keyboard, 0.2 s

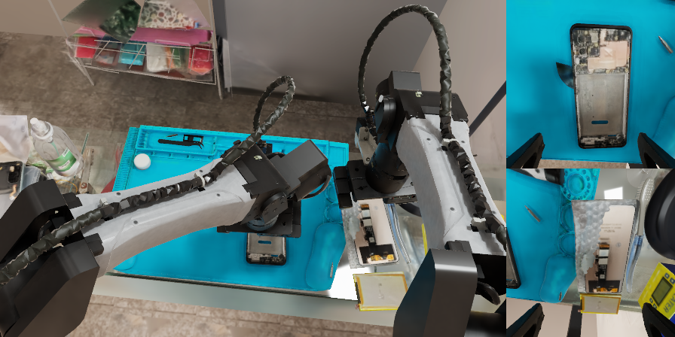R 194 640 282, 0 100 0, 100 0 10, 92. L 10 680 262, 0 98 22, 100 1 -6, 89. Camera 753, 0 88 47, 100 0 0

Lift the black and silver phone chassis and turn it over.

L> a1 f7 x1
